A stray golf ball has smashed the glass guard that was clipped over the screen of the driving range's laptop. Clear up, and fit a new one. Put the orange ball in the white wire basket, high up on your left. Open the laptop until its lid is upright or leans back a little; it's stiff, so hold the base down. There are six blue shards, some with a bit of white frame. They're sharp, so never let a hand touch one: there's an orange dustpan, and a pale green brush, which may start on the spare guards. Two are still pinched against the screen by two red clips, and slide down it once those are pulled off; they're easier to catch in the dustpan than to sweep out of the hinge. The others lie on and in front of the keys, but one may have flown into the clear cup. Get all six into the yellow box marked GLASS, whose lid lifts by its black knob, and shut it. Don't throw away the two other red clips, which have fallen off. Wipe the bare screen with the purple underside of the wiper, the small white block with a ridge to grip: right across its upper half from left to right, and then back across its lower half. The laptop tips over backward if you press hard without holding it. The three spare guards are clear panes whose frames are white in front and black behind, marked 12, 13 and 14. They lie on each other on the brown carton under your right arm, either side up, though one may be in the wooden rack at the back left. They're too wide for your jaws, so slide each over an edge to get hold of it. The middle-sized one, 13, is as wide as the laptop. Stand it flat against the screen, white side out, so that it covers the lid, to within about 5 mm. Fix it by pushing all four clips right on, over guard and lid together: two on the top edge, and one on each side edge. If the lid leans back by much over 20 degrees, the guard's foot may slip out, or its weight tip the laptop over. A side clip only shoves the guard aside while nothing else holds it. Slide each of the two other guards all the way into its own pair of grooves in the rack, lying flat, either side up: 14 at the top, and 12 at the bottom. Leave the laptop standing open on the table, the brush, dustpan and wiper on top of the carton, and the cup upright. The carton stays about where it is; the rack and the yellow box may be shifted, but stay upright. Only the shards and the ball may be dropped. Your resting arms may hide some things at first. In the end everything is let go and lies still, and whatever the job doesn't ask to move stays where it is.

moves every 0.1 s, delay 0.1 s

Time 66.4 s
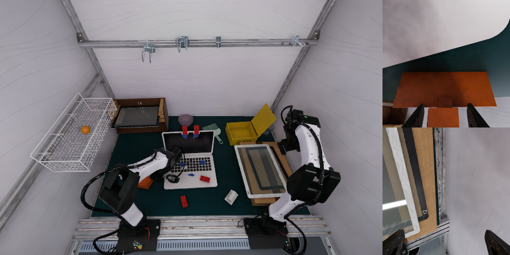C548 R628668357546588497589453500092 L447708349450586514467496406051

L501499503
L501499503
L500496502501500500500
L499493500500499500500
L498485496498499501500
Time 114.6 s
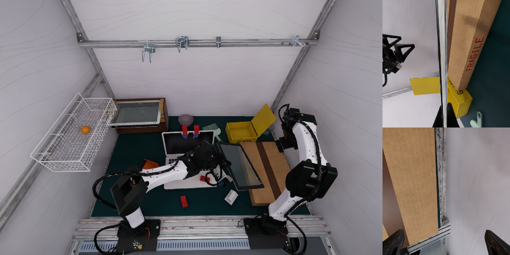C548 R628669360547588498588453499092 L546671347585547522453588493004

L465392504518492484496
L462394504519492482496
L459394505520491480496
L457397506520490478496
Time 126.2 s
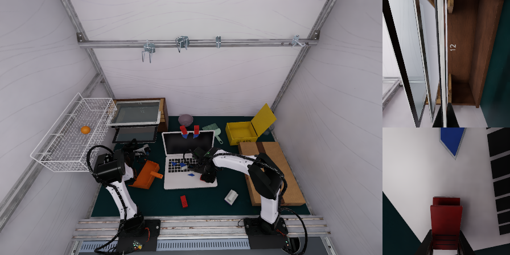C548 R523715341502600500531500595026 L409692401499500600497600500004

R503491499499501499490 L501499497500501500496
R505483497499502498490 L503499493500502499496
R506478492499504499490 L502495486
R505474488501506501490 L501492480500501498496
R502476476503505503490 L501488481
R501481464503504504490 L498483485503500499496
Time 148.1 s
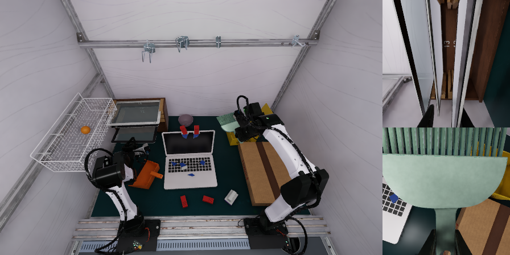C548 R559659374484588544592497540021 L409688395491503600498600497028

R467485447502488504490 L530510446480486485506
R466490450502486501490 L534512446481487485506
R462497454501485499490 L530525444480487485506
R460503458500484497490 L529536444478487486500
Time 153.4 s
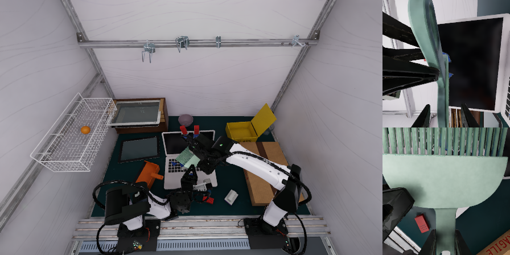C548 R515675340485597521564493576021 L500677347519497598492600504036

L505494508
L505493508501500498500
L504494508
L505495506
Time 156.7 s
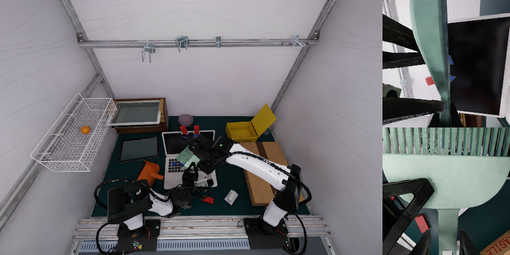C548 R515675339486597521564493576033 L501675350518496598492600505011

R510477492499500498500
R507468493500500500500
R505471494
R504477495500500500500
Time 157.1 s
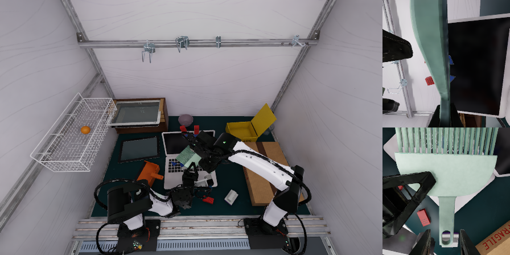C548 R516666338484596522564493577033 L501675350518496598492600505011

R505491495
R505500496498501497500
R504503497498501497500
R502502498
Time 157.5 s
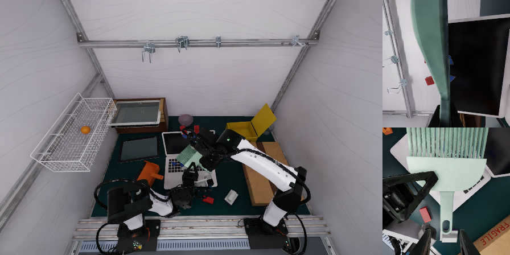C548 R517663338485596522564493577033 L501675350518496598493600505011

R502501499
hold
hold
hold
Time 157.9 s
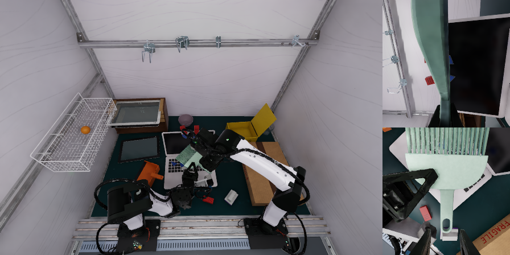C548 R517663337486597521564493577033 L501675350518496598493600505011

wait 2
R497499503501501502500
R495497505502501503500
R487493508504501506500
R480489510506501508500
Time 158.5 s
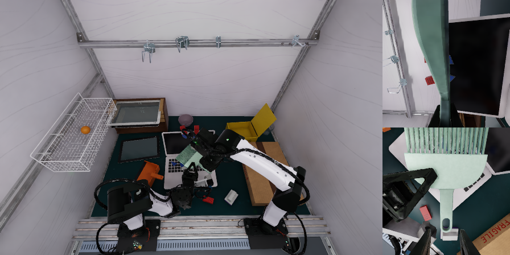C548 R517663337485597521565493576033 L501675350518496598493600505011

R461481509509499513505
R445475506510497517505
R426473500509493522508
R415474496508491525505
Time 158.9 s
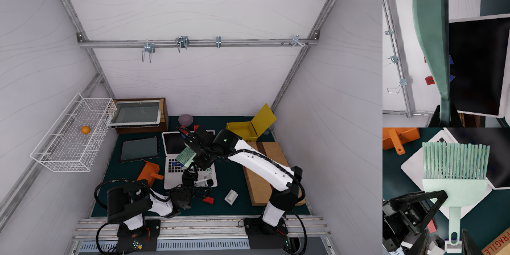C548 R503657338472592529563495578040 L501675350518496598493600505011

R409487491506487524510
R406498488506484523508
R406509486506484523509
R405513485507484525505
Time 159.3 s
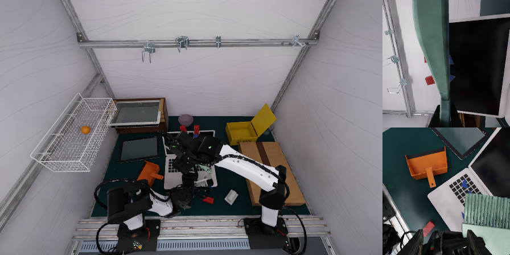C548 R478658334452583528552501585052 L501675350518496598493600505011

R422521495508485525500
R437528506509486525500
R458539518510488522500
R469542524512489522500
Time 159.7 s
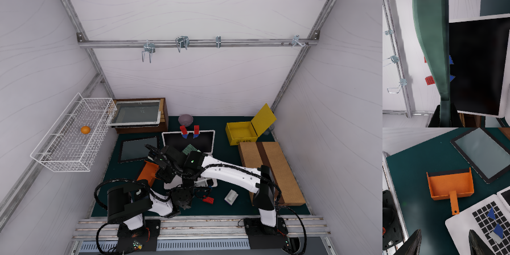C548 R461674331437574524540505591054 L501675350518496598493600505011

R477521521510492519500
R480499515508494516500
R484487506506495512500 L499496500
R489489502504496508500 L499497500
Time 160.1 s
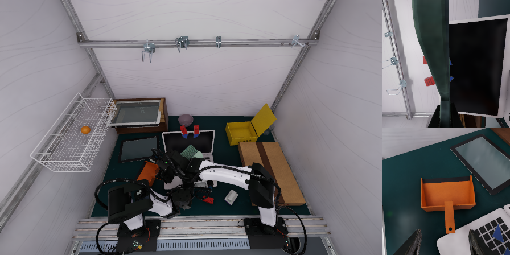C548 R458681337429565526537503593054 L501676350520497598492600505011

R493495501503496505500 L499497500
R495497500502497504500 L499497500
R497499500502497503500 L499498500
L500498500
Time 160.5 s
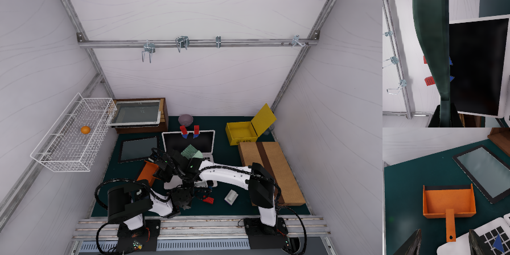C548 R457680337425562525534503594054 L501676350519497598492600505011

L500498500
R499498501 L500498500
hold
hold
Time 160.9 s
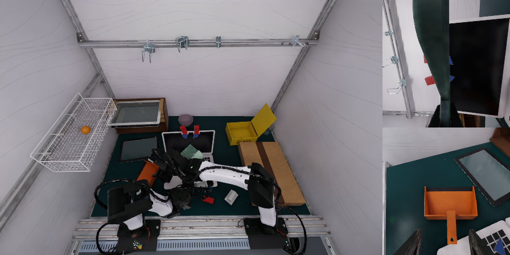C548 R456680337424560525533502594054 L501675350519496598493600505011

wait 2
R505495498499500498500
R510490496498500495500
R516477496498500495500
R519461496498500497500
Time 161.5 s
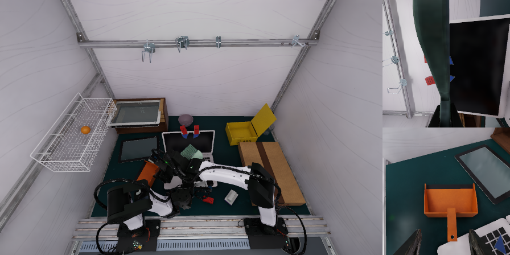C548 R458681336427564524533502594054 L501675350519496598493600505011

R527448496499500499500
R535439496500501499500
R549443495500502497500
R558452492499503495500
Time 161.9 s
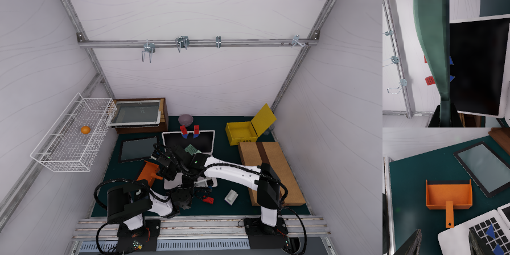C548 R465669336429566524534503594054 L501675350519496598493600505011

R568459492499504494500 L499507499499500502490
R573465492499505493500 L498513498497501505490
R566471493499505494500 L491518498495501508490
R556474494499505495500 L482522498492501510490
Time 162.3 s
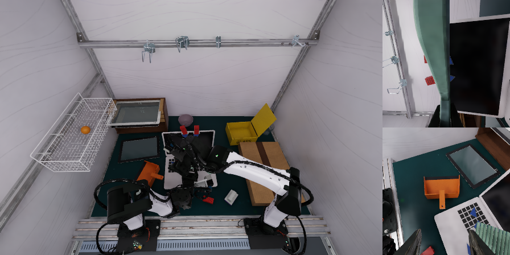C548 R483654335431567528538501592054 L501676349519498598491599504011

R540482496499503497500 L469520498491500508490
R528489496499502497500 L461517499490499506490
R518493497 L460518499489499504490
R512495495 L461521498487499504490
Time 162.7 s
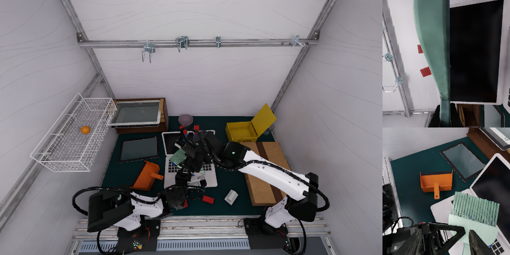C548 R491650335433568529541501591054 L489675349517503599490599499011

R509493496 L464525498486499504490
R508492496 L465530497485499504490
R508491496 L468530498484499501490
R507491497 L469528499483498498490
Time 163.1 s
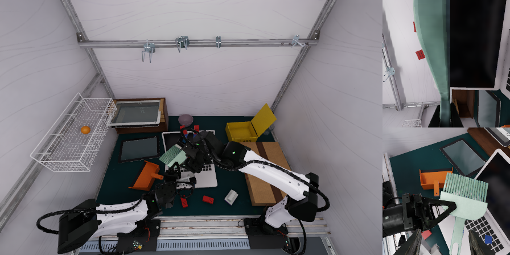C548 R492651335434570529541501591054 L477675350514510599495599491011

R506491497 L468525499483496493490
R504492498 L466523500483495489490
R502494499 L467516502485493484490
R500496500 L468509504486491480490
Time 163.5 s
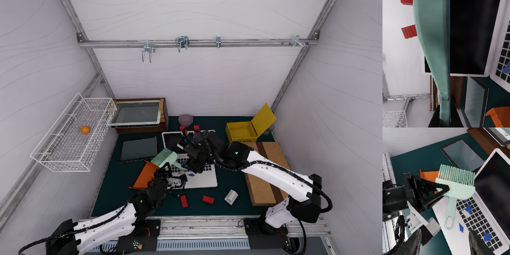C548 R494649334434569529541501591054 L465677351508519598509598480011

R499497501 L474504506487490477490
R499498501 L478502507487490476490
L482498508489490475490
L484494509490490474490
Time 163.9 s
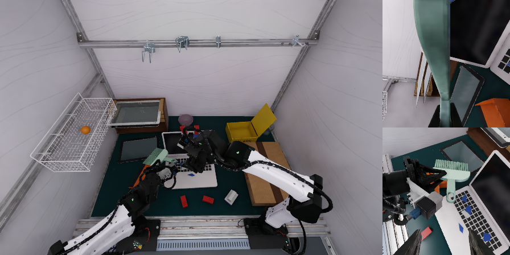C548 R494648334434569529541501591054 L454674354500526597534591476011

R496500501501500502500 L488488511492490474490
R492498502502500503500 L489486513492489474490
R485500503503499505500 L492482515492489474490
R480502504503499507500 L492479516492489474490
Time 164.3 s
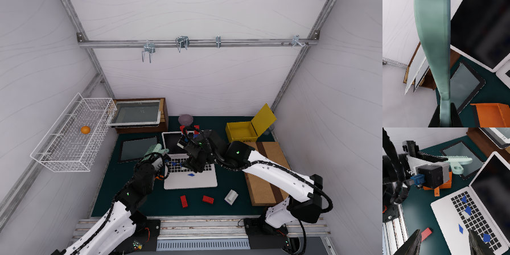C548 R493647335432567530541501591054 L449667358495531595558578478011

R472515506503498507500 L494474518492488474490
R464529506502498507500 L495472520492488474490
R455547505501497505500 L496470522491487474490
R447559505500496505500 L496470523491487474490
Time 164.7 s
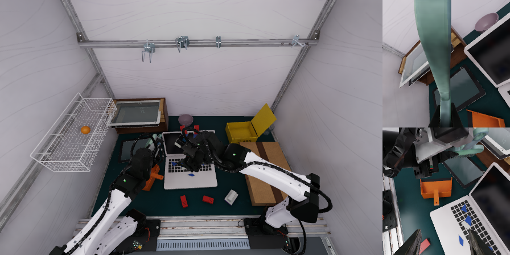C548 R486652336428562531539500592054 L446654366491536593578560484011

R444566506500496504500 L496471523491486474490
R444566506500496505500 L495474523491486475490
R444560505500496506500 L494474525493487477490
R445557504500497506500 L494475527494487478490
